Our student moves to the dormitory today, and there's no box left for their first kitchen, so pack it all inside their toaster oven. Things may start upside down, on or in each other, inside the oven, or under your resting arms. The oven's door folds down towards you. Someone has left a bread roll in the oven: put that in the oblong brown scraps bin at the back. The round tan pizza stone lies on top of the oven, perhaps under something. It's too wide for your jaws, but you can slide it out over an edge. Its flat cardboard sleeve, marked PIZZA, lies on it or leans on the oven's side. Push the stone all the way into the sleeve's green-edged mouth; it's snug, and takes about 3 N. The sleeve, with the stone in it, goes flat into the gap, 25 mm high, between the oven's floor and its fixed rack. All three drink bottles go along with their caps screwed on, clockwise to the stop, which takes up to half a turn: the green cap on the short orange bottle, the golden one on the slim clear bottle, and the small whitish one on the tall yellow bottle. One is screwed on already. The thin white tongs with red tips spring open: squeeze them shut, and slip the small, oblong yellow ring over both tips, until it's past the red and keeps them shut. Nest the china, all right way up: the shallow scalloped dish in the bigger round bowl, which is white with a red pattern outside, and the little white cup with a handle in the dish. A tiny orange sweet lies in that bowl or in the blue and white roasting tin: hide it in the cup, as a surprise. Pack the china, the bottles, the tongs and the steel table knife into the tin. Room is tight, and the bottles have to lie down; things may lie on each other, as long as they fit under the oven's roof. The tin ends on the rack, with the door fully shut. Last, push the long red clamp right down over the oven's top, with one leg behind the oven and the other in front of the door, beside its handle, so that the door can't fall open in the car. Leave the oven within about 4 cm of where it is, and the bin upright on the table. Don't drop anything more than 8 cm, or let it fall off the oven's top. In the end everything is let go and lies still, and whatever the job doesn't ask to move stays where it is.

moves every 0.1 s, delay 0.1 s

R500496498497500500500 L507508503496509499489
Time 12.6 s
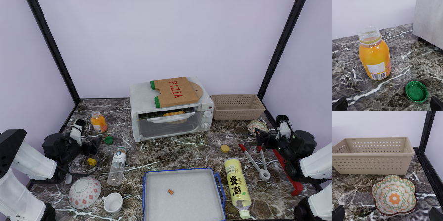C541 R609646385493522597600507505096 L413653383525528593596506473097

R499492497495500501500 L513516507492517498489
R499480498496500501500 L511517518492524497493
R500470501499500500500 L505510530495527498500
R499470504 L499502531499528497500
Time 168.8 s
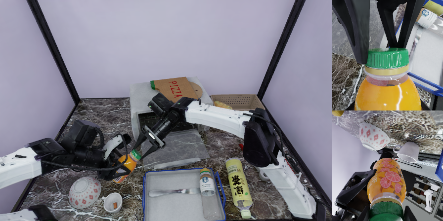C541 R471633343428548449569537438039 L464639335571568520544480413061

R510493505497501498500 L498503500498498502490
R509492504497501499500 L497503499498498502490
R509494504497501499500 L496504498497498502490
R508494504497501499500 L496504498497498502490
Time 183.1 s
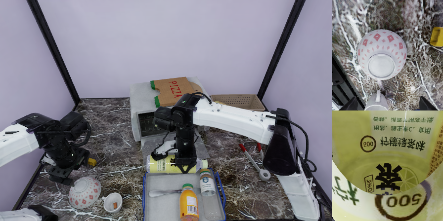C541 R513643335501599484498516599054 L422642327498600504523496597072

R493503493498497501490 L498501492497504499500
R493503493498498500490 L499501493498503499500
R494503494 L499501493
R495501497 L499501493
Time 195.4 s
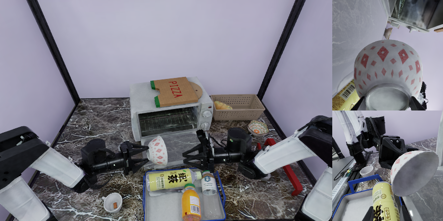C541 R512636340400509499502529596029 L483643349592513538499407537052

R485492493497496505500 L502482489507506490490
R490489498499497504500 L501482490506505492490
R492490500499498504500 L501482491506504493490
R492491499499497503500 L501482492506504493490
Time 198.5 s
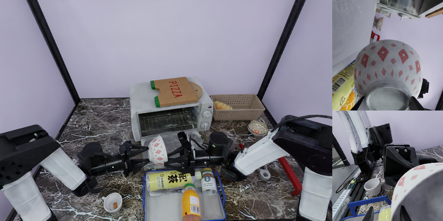C541 R495633336400503494495530595029 L483639346594504534492405531052

R498504503498502499500
R499504503498503499500
R499504503498502499500
R499502503
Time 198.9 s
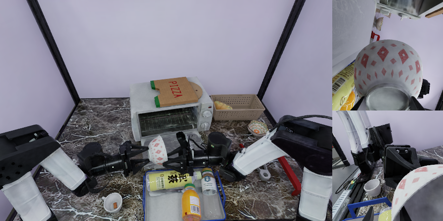C541 R495634336400504494496530595029 L483639346594504534492405531052

R500501502
R500501502
hold
hold
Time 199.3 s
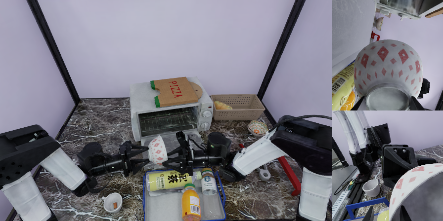C541 R495634337400504496497531595029 L483639346594504534492405531052

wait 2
R500500501
R500500503
R500500503
R500500503
R501501502
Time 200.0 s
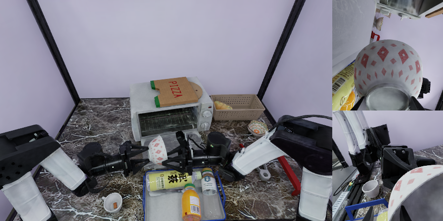C541 R494634337400503496497531595029 L483639346594504534492405531052

R501501502
R502501502500501499471
R502501502500501499471
R502501502500501499486
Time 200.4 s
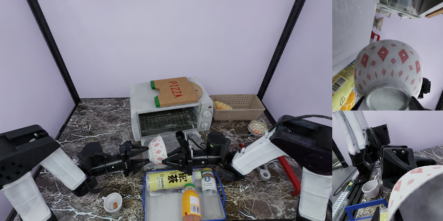C541 R494634338400504496498532595004 L483639345594503533493405531052

hold
hold
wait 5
L500500501500500500524
L500500501500500500524
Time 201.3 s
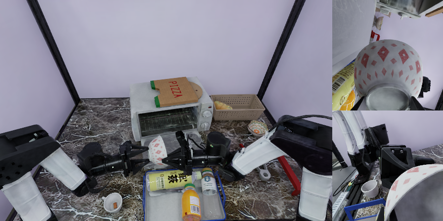C541 R494634338400504497498532595004 L483639345594503533492405531052

L500500500500500500523
R500494499502499503496 L501502499
R500493500502499503496 L501502499
R500493499502499503496 L501502500
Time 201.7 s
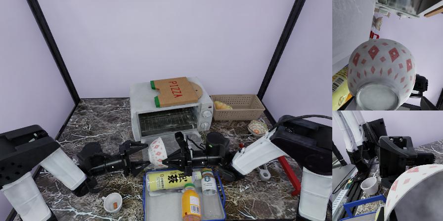C541 R494636338400507496499533594004 L483638346594503533492405531075

R500493499502499503496
R500493499502499503496
R500493499502499503496
R500494500502500503496 L492502493499503501500
R500494500 L483502487499505501500
R500495501 L467509483496503504500
R500496501 L455516482492501506500
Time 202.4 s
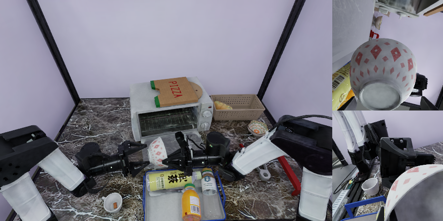C541 R494634337400505496497532595004 L480638344594503533492405531075

L462518484492501509500
L474520486492502512500
L488521487492504514500
L492526488491504516500
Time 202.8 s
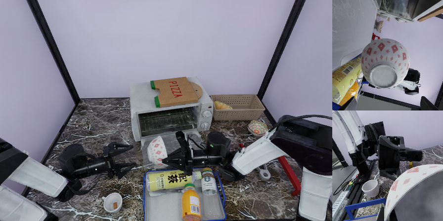C541 R494634337400504496497531595004 L470636342593506536495405531075

L495530491490503518500
L496530494490503519500
L497526497491502520500
L497524498492502522500
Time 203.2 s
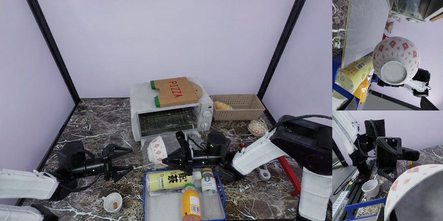C541 R494634337400504496497531595004 L469639341592520534507407535075

L497526497491501524511
L496527496491501526511
L497528493491502528507
L496527492491502530500
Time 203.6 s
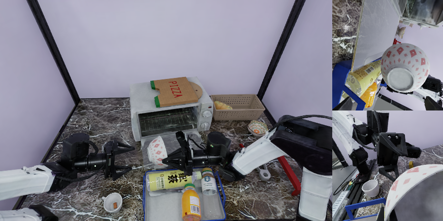C541 R494634337400504496497531595004 L469641342587537533524411538085

L493526491491502531500
L491525489492502532500
L486527485490502534500
L484529482489503536500
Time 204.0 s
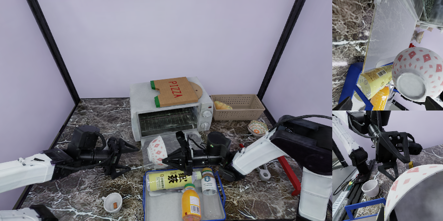C541 R494634337400504496497531595004 L469643342576558531544420540085

L478528477488503538500
L474526472488503539500
L469522464487503540500
L465520458486503541500
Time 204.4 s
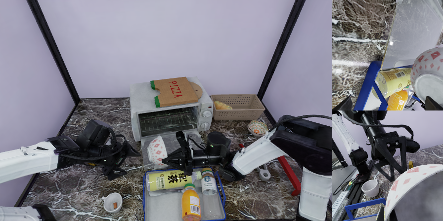C541 R494634337400504496497531595004 L467645337556579524566439544085

R501506497500500493496 L460517452485502541500
R501511494501500486496 L455515448484501540500
R502509491505499483496 L453512445484499539500
R501504490509499483496 L453509444485498537500
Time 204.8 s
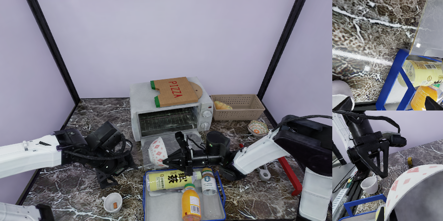C541 R495636338401512498502532595004 L462647325531594514583466544085

R499503487512497482496 L459507451487498532500
R497503485513496481496 L464505459489497527500
R497500486515496480496 L470504474492496521500
R498497486517496480496 L475503484494496516500
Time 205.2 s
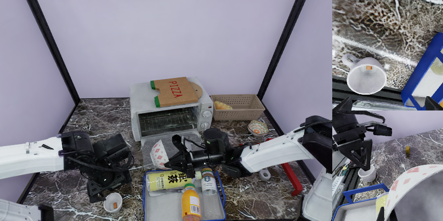C541 R496637334404528498505522597004 L457647313512599505588487545085

R499495485519496479496 L479502491496497512500
R500496485520495477496 L482501493497498510500
R502498483521494475496 L484501493497499509500
R504499483521494473496 L484501493497499509500
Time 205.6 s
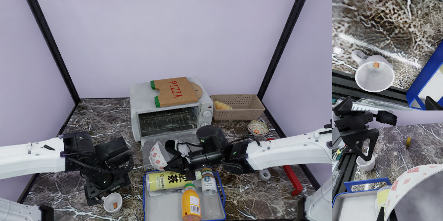C541 R495635329411546502504504600004 L456648313509599505587490547085

R507500480521493471496 L486501493497500508500
R510500479521493469496 L488501494497500507500
R512501476521492467496 L491500496498500505500
R515503474520492466496 L494500497499500503500
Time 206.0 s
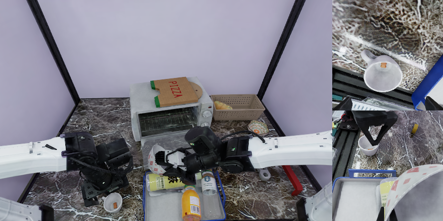C541 R496635323425566507496485599004 L453648311503600503588496548085

R517507471518491464496 L497500499
R520515470517491461496
R522524469515491458496
R526527468514491456496
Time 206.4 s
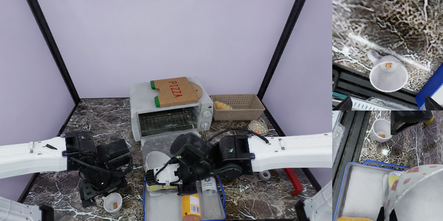C541 R496634312445582513481472594004 L452648311501600502588498548085

R521524468513492460496
R515518468512493465496
R513518475510494472496
R515521482508497476496
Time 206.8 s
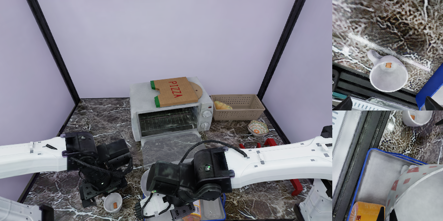C541 R496640300468593517463471588004 L452648311501600502588498548085

R518517493506500482496
R517511500505501487496
R514504502504502491496
R511500501504501493496
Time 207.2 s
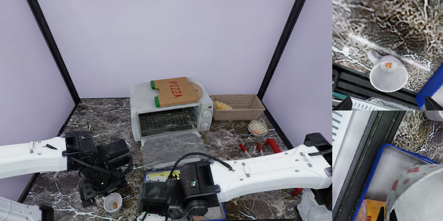C541 R498644299477595520459472587004 L452648311501600502588498548085

R510500501503501493496
R510500500503501493496
R509501500502501494496
R509504500502501495496
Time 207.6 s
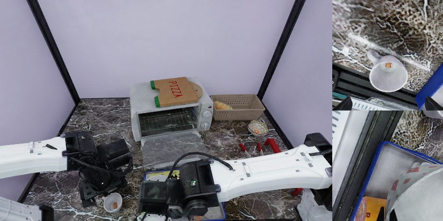C541 R498643299479595522459471587004 L452648311501600502588498548085

R508505500501500495496
R505503500
R502502500
hold
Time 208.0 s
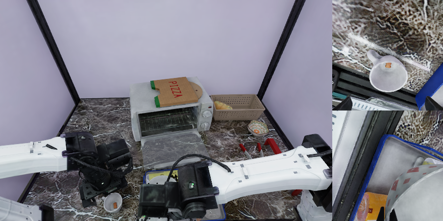C541 R501645299484596523458472586004 L452648311501600502588498548085

R498498500
R498498500
R498499500
R498499500
R498499500
R498499500
R498499500
R498499500
hold
R497507500501502501496 L504510501500501499500
R496516500501504500496 L508519503501502497500
R496525500502504499496 L506527502500502499500
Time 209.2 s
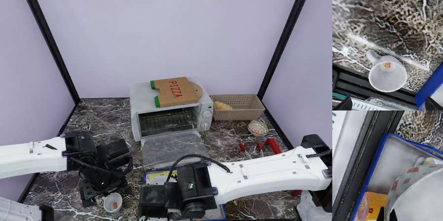C541 R500644299483596523458472586004 L453649311503600503588496548085

R499531499501504498496 L504529500
R503532499501503497496 L504526500499503501500
R507529500501503497496 L503522500499503501500
R507525500501502497496 L502518499499503501500
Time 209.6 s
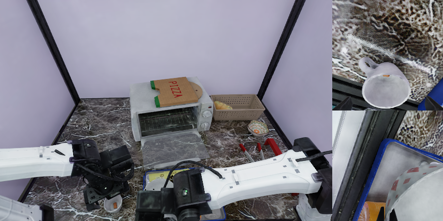C541 R499650299484596524460472587004 L453656311502600503588497547085

R506523501501502497496 L501516499499503501500
R507523500501502497496 L499515498499503502500
R508523500501502496496 L498515497498503502500
R510523501501502496496 L497514497498503503500
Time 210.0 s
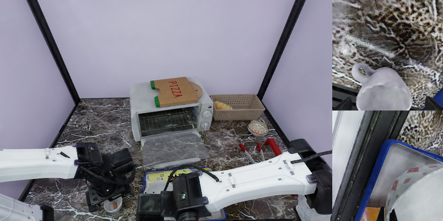C541 R499654299484596524460471587004 L453660312502600503589497546085

R510522500501502496496 L496513496498503503500
R509519500501501496496 L497510497498502503500
R508516500501501496496 L497508497498502502500
R508514500501501497496 L498507497498502502500
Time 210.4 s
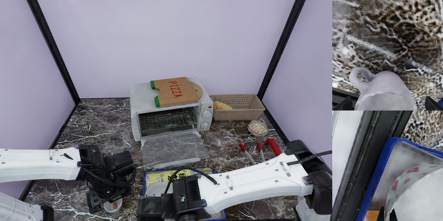C541 R499656299485596524460471587004 L453661311502600502589498545085

R508512501501501497496 L498506497498502502500
R509512501501501497536 L497506497498501502500
R509511501501501496536 L497506497498501502500
R509510500500501496529 L497505497
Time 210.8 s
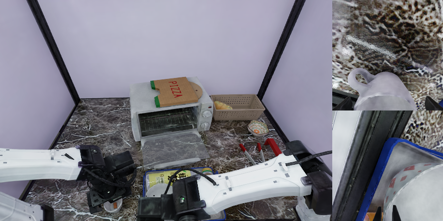C541 R499657299485595526461470587038 L453662311501600502589498545085

R508509498499501497500 L498503498
R507508498498501497500
R505506498
R501502498
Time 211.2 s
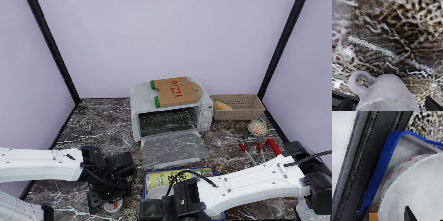C541 R501659299487596526461471587039 L452663311500600501590499544085

R501501498 L500500499500500500460
R501501498 L500500499500500500460
R500501498 L500500500500500500460
L500500500500500500460
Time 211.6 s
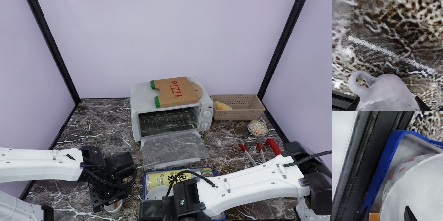C541 R501659299487596525461472587039 L452663311500600501590499544061

L500500500500500500460
L500500500500500500460
R500497500
R500497501
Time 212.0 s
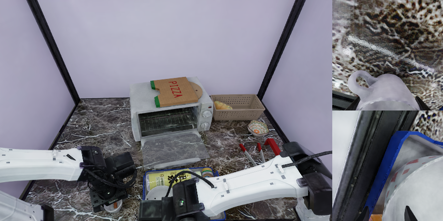C541 R501660299488596525461473588039 L452663311500600501590499544061

R500497501
R499497501
R498497501
R498497501
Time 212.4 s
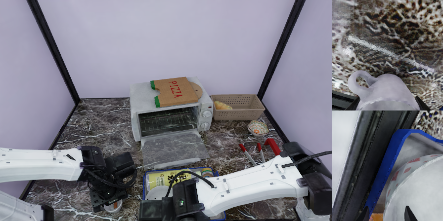C541 R502660299488596525460473588039 L452663311500600501590499544061

R498497501
R498498501
R499498501
R499498501
hold
R506489498501500498500
R512479496501500496500
R511465492501500498500
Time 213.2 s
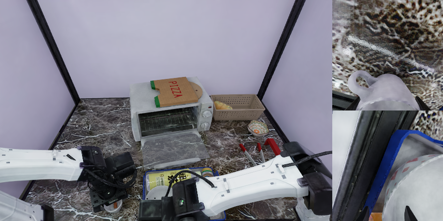C541 R502658299489596525460473588039 L452663311500600501590499544061

R508455488501500500500
R509453492500501503500
R511455498500503505500
R526466513500507504500
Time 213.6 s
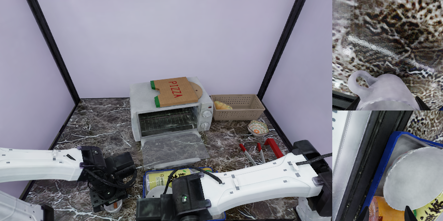C541 R502647296487596524461473588039 L452663311500600501590499544061

R535474525499510503500
R547482539499515503500
R557488550499519502500
R561494553498522502488
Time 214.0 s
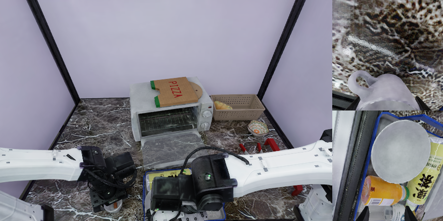C541 R513638306486596525473472592039 L452663311500600501590499544061

R559497551498523503488
R557502550498524504492
R556506550498524505500
R554509550499525506500
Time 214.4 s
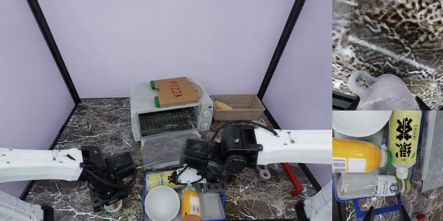C541 R532636324491596527499473596028 L452663311500600501590499544061

R552510551499524506500
R549511551500522506500
R548513552500520505500
R548516552500517505500
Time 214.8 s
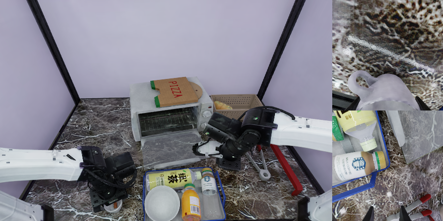C541 R549638342495596528529474592028 L452663311500600501590499544061

R548517553500515504500
R548518554501512504500
R548519554501511503500
R548522554501512503500
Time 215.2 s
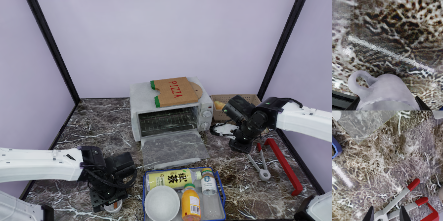C541 R567640360498595530550475583028 L452663311500600501590499544061

R549525553501513502500
R550522553503517503500
R550516555506520504500
R546510554508522505500
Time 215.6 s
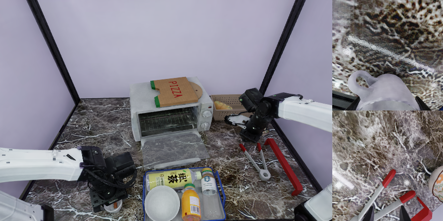C541 R585648374504596527567477570028 L452663311500600501590499544061

R543506552510523505500
R533503543509520505500
R527503535508518505500
R514501524506512504500
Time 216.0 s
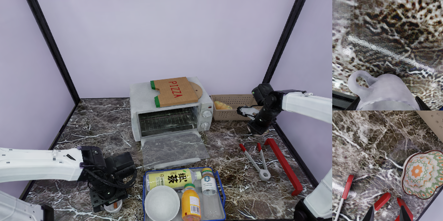C541 R598650386508595531581476553028 L452663311500600501590499544061

R506501516505507503500
R500501511504503502500
R500501509503502502500
R499501509503501502500
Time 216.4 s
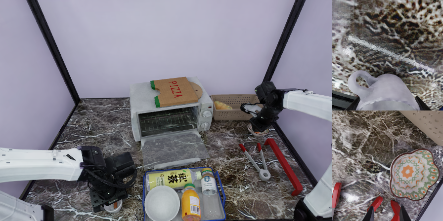C541 R600650388509594532584476548028 L452663311500600501590499544061

R499501509503501502500
R499501508503501501500
R500500505
R500499503
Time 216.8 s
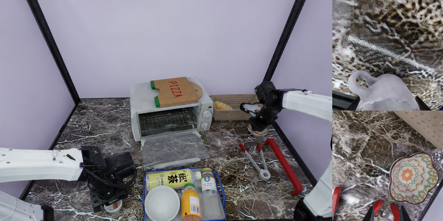C541 R599650390508594534585476547028 L452663311500600501590499544061

hold
hold
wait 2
R501509505501500500500
R502516511502500500500
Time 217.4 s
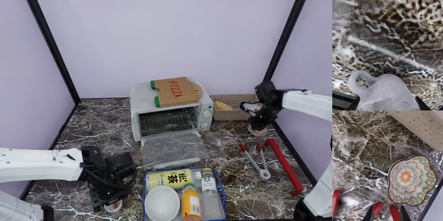C541 R599650391508593535585476546028 L452663311500600501590499544061

R503524512
R503528509
R503527504
R502521499
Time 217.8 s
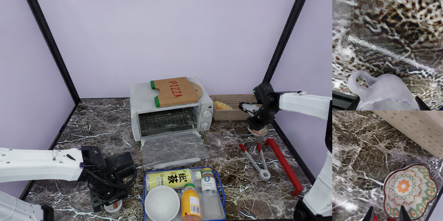C541 R600655396508592537586475544028 L452663311500600501590499544061

R501519498
R501518496498498499500
R501519496497498499500
R501520494496498499500
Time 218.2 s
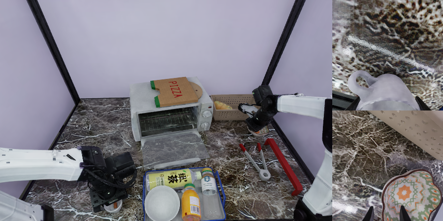C541 R600658397508592538586474544028 L452663311500600501590499544061

R502520493496498499500
R502519493496498499500
R502518492496498499500
R501515492496498499500
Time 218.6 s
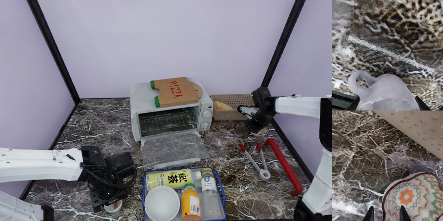C541 R601661398508592538586475544028 L452663311500600501590499544061

R501513491496498499500
R500511491497498499500
R500511491497498499500
R501511491497498499500
